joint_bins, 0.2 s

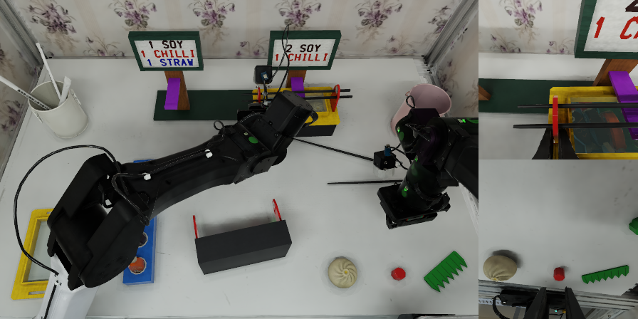R joints -1 88 63 -76 3 -12, 215 -312 99, -16 -3 -99, 21 -98 0, 17. L joints -49 128 99 -11 -43 -30, 467 -52 138, 88 3 -47, 3 -100 1, 4. Camera 8 -9 717, 49 0 -87, 0 -100 0

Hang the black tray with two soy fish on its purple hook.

128 128 128 128 128 128 52 129 132 132 129 129 129 0
